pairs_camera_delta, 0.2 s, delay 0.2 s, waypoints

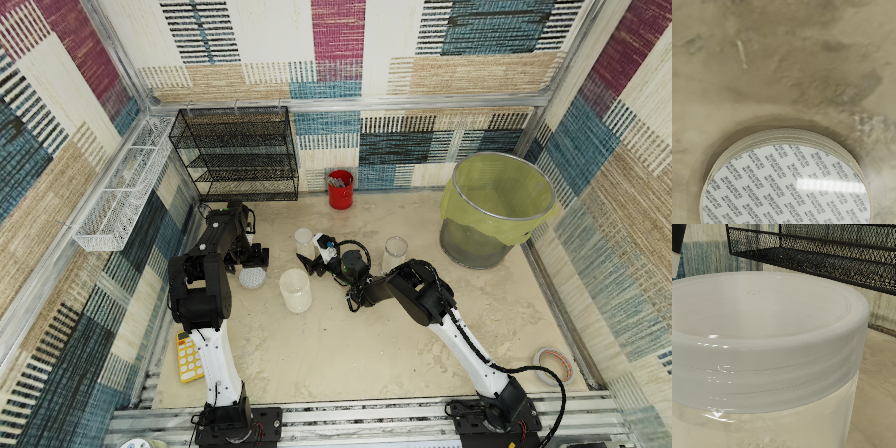R -86 74 1030, -78 -48 40, 63 -63 46, 85. L -266 139 989, 2 62 78, 100 -8 4, 93. Camera 905, -2 -62 -78

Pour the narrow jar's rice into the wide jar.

R: position x=-5 y=+5 z=+3 rotation rx=-1.1 ry=-0.2 rz=-0.2 grip=-1 | L: position x=+5 y=-8 z=-7 rotation rx=+0.2 ry=+0.1 rz=-0.1 grip=-20
